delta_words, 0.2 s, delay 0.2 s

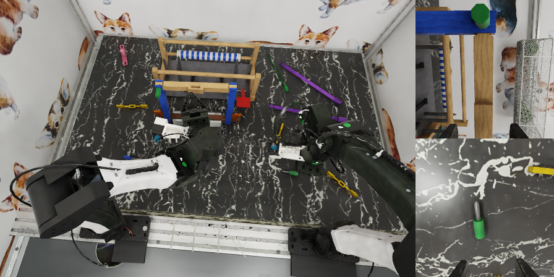R 284 720 233, -1 100 8, 21 -7 97, 39. L -43 587 367, -20 5 98, -1 -100 5, 46. Camera 801, 1 92 40, 100 -1 0

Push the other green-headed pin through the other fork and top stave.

R right 7 down 17 near 11 tipnear 5 ccw 1 tipright 1 close 1 L left 1 near 1 tipaway 0 open 1
